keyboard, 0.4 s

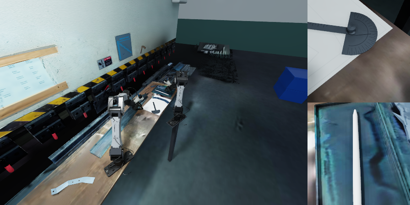R 152 773 1237, -60 65 47, 60 -1 80, 36. L -117 747 878, 77 60 21, 31 -6 -95, 42. Camera 844, 0 62 79, 100 0 0

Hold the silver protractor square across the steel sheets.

R> a5 f9 w6 x1 L> d29 f26 w17 e1 x1
